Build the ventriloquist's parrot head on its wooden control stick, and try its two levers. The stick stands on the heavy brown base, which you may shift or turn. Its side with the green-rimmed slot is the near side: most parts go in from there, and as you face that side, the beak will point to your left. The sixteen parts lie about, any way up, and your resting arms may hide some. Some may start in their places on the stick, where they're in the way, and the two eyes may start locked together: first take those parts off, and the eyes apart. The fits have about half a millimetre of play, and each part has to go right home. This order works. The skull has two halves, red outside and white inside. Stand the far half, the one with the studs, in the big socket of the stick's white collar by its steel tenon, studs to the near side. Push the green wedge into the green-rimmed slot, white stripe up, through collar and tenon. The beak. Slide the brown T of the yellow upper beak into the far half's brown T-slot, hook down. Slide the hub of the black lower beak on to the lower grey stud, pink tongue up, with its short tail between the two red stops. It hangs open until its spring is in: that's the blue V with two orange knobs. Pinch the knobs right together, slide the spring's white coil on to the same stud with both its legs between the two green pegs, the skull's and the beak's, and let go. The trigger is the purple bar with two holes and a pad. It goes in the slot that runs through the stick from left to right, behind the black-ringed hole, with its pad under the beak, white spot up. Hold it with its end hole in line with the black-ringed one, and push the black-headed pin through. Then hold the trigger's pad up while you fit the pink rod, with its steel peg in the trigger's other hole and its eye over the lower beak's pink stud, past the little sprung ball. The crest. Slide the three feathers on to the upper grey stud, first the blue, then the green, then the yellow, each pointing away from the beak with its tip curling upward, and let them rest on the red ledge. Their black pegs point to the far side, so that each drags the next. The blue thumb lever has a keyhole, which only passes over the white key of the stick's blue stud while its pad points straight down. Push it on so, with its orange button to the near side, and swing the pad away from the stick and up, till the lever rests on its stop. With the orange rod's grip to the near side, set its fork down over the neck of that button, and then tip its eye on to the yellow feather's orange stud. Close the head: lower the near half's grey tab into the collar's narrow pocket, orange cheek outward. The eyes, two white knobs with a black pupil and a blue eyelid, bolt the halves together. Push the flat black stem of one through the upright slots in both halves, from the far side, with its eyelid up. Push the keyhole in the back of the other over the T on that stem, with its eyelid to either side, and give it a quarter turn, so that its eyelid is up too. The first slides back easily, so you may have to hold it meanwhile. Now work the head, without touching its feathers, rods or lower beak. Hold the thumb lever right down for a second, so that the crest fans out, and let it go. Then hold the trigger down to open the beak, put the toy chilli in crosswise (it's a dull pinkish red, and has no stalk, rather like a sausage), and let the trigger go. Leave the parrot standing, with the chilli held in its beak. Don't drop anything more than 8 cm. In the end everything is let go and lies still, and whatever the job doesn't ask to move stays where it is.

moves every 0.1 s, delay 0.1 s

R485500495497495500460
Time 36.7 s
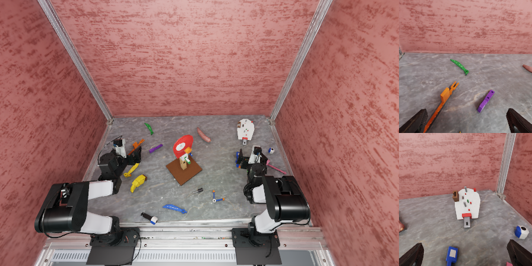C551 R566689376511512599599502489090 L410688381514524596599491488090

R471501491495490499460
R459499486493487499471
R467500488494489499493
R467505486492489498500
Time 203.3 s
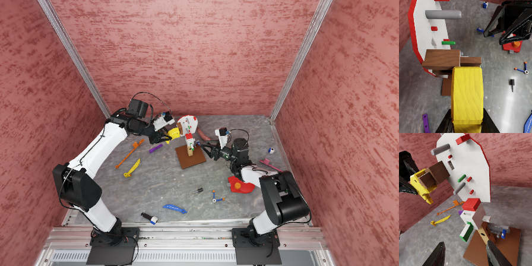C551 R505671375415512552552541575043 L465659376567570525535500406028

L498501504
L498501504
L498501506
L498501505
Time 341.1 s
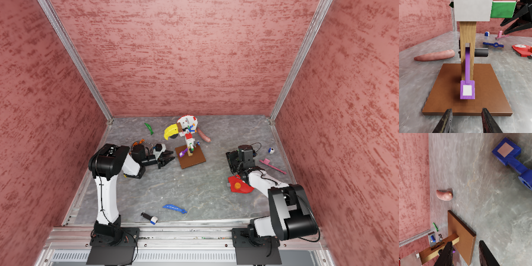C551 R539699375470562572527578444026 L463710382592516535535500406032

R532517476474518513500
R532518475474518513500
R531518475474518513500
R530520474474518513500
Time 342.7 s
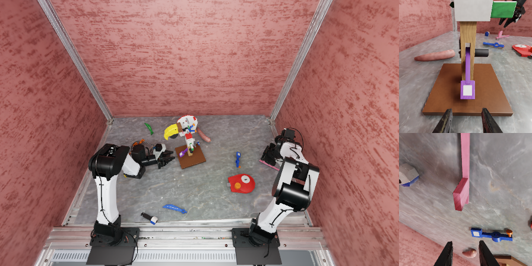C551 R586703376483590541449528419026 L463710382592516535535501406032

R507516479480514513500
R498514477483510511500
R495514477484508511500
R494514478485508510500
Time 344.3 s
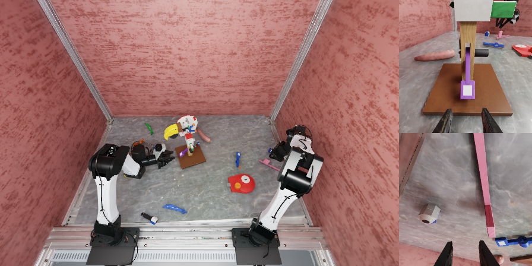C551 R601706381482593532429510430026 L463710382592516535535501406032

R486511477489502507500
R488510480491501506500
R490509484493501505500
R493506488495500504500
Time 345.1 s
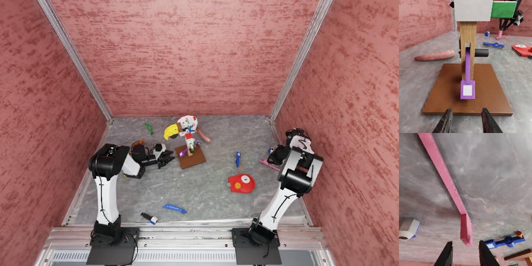C551 R597709374476594523427498432026 L463710382592516535535501406032

R501499502
R501499502
R501499502
R501499502
R501499502
R501499502
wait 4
R501499502
R497504504502500499506
R495507505502500499506
R493510505
R492511502501500500500
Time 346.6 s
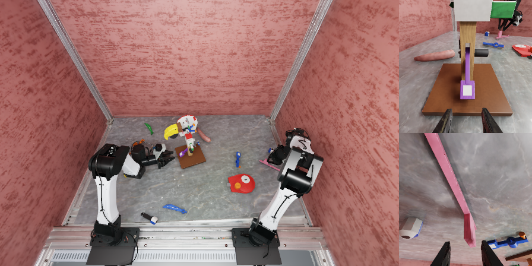C551 R598710375477594525427500432031 L463710382592516535535501406032

R491512502
R492512501
R492513501
R492513501
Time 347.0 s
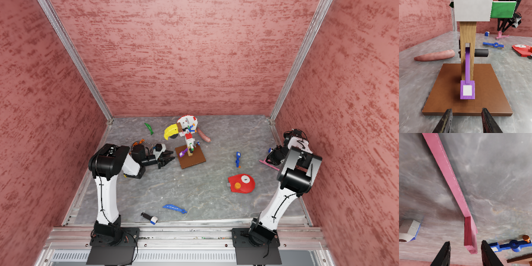C551 R597712376477594526427501432031 L463710382592516535535501406032

R492512500
R493509499
R494507498
R494506498
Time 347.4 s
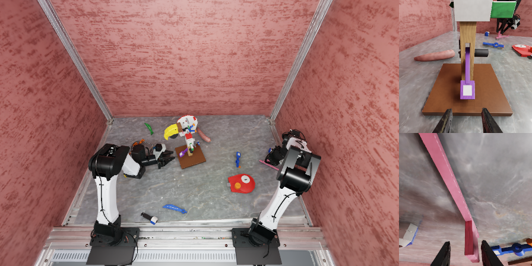C551 R596714377477594526427501432031 L463710382592516535535501406032

R494505497
R494505497
R494505497
R497503498
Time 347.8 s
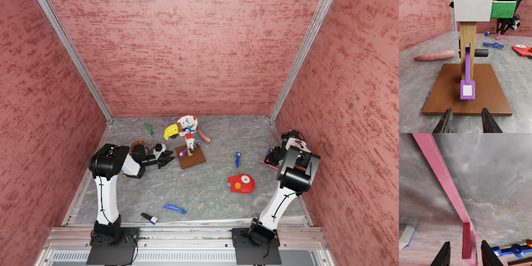C551 R595715377477594526427501432031 L463710382592516535535501406032

hold
hold
R500500500501500500469
R500500500501500500469
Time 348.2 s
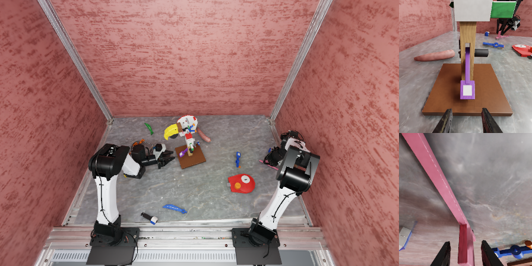C551 R595715376477594525427500432023 L463710382592516535535501406032

R500499500500500500487
R500499500500500500492
R500499500500500500492
R500499499500500500492
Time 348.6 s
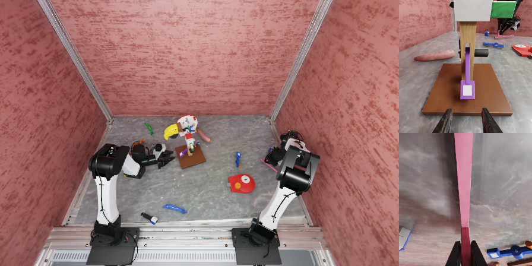C551 R594715376477594526427500432009 L463710382592516535535501406032

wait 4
R499486494501499499493 L487491501503494503500
R497474489501498497493 L475481502506488507500
R494465478503495493493 L464472503509483510500
R494458472506493488493 L456468509512479512500
R492462469509490483493 L453474511511477512500
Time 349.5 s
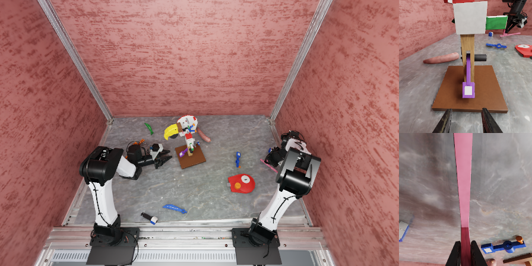C551 R593712374477594525427500431009 L460704380590518540540506408032

R491469471510488480493 L454482509508477513500
R495480483508490483493 L466493507504482510500
R493483488509488482493 L478501506501488507500
R490483489510487480493 L487509505498492505500
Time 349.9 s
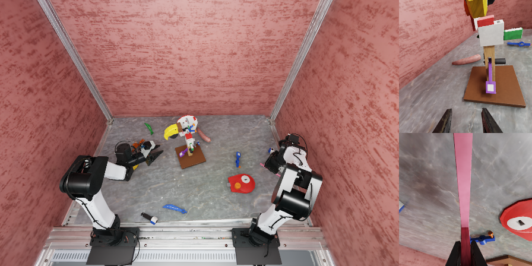C551 R587702361487594530435515425009 L447693382578519559555524420032

R482483484511485478493 L490512503496494503500
R481479486513484477493 L491509503497495502500
R483480490513485476493 L492508502497496502500
R485482492513485476493 L493506502498496501500
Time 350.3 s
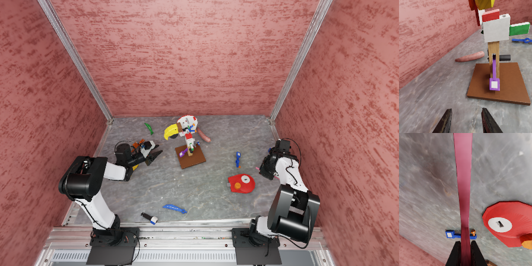C551 R580700355495593535449528419009 L446694383576521561557524421032

R485484493512486476493 L495504501499497501500
R486483494513487475493 L498501501
R486482497514488475493
R486482499514489475493 L500498501
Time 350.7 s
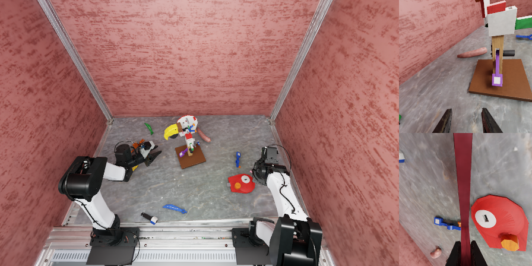C551 R569697348507589545475545415009 L445696383574523564559524423032

R487481501515490475493 L500498500
R486480503516490476493 L500498500
R485479504517491477493
R484478506518491478493 L500498500
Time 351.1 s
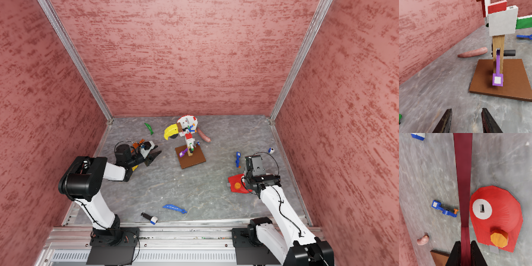C551 R561696345514583554498555417009 L444696383573523564559524423032

R481478507519492480493 L501498500
R479478508519492481493 L500498500
R477477509520492483493
R475477510520492485493
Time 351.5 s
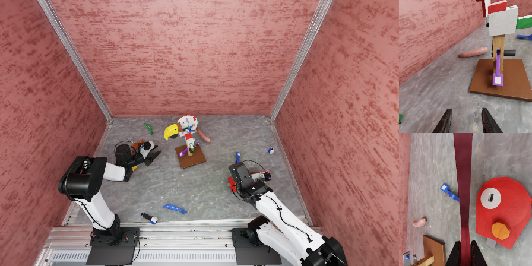C551 R551694344517573566525562425009 L444696383573523564560524423032

R473479511520492486493
R471480511520491487493 L501498500
R469480512520491487493
R467478512520490488493
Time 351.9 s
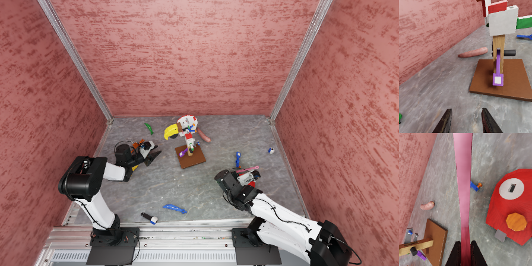C551 R539693344514560579548566441009 L444696383573523564560524423032

R465478513520490489493
R464478513519489490493
R463478513519489491493
R461477513519488491493
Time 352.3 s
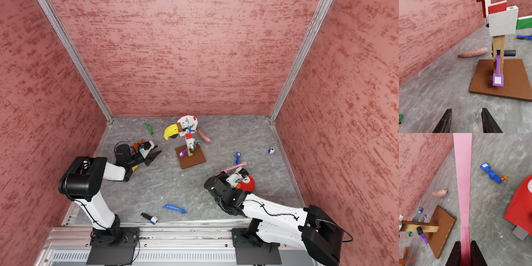C551 R527692346508549587564564458009 L444695383573523564560524423032

R461477513520488491493
R461476513520487491493
R461475514520487491493
R460474514520486491493
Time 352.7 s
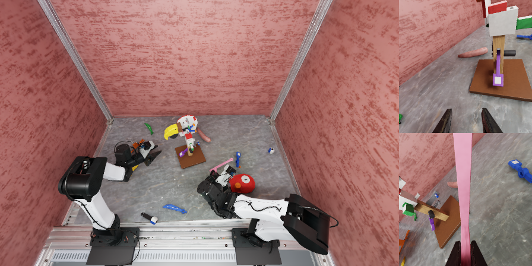C551 R517692347499539592576560475009 L444695383573523564560524423032

R461475515520486490493
R462477515520485489493
R467478514517486491493
R470478512515488493493
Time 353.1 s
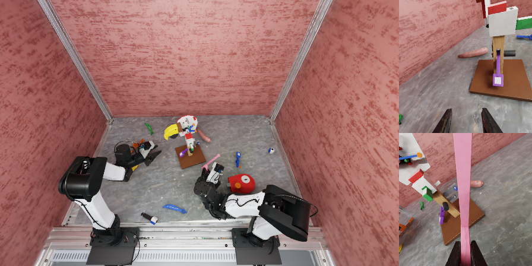C551 R505692351488528595589546498009 L444695383573523564559524423032

R474478511514489495493
R475481510513490495493
R476483511512490495493
R477483513512490495493
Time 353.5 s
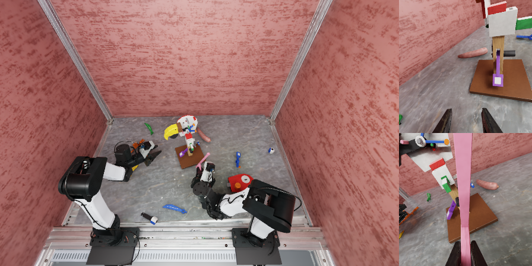C551 R498693353479523595593535512009 L444695383573523564559524423032

R476483515512490495493
R474482516512490495493
R474484517511490495493
R475485518511491496493
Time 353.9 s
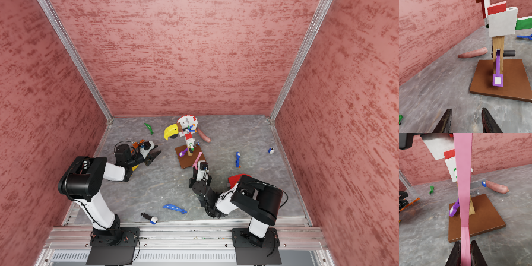C551 R493696356472521594595522523009 L444695383573523564559524423032

R477488519511491495493
R477490520510491495493
R480494526510493493493
R483495529509495493493
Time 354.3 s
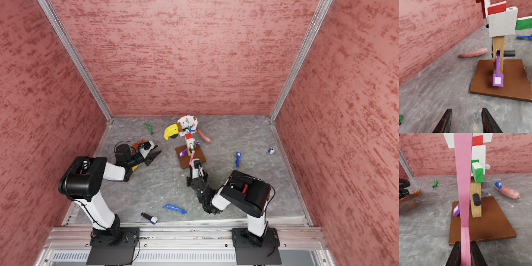C551 R488699360467521592594510532009 L444695383573523564559524423032

R486496530508497493493
R489493523508497496493
R489489521507498498493
R491488520507499500493
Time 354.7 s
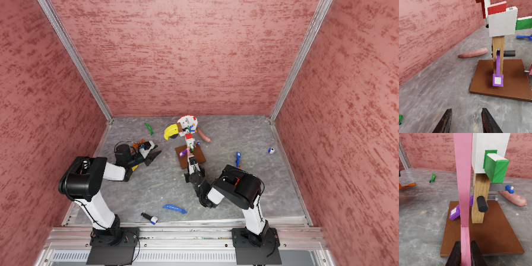C551 R486703367466523591594499535009 L444695383573523564559524423032

R491486521507500502493
R493487519506500502493
R494488517506500502493
R494487516506500503493
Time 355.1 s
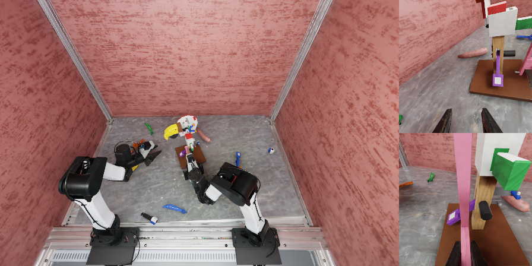C551 R484704371467522592593495535009 L444695383573523564559524423032

R494488516505500503493
R494488516505500503493
R495487513505500503493
R496487510505500503493
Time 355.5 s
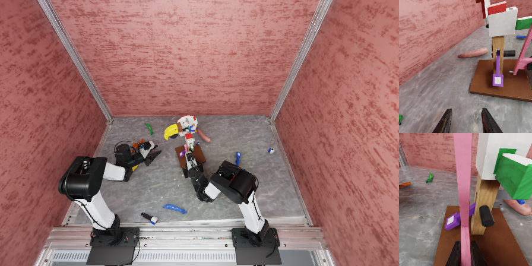C551 R484704374467522592593494535009 L444695383573523564559524423032

R497488508505500503493
R497488508505500503493
R497488508504500504493
R497486508505501504493
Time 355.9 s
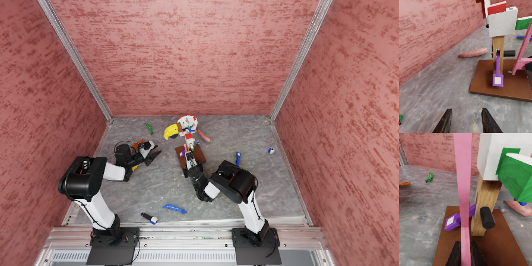C551 R484705374467522592593493536009 L444695383573523564559524423032

R497486507505501504493
R497489504504500503493
R499494502502500502493
R500497501
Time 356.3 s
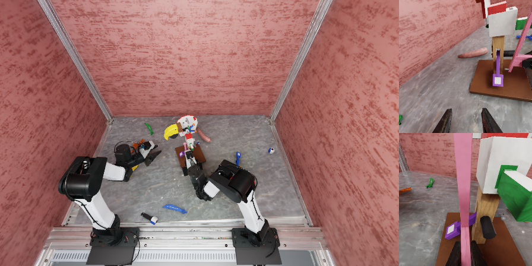C551 R483702376466518592593494535009 L444695383573523564559524423032

hold
hold
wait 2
R501499502497501499493
R502498505494502497493
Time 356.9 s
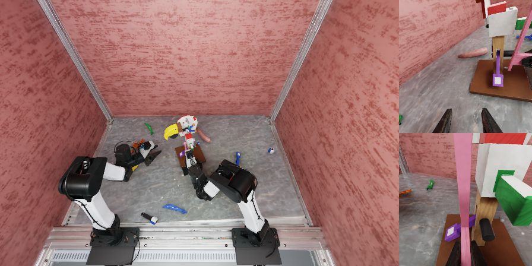C551 R483701376466517593593495535009 L444695383573523564559524423032

R503497506492502496493
R502495505494502498493
R501494503496501499493
R500498501
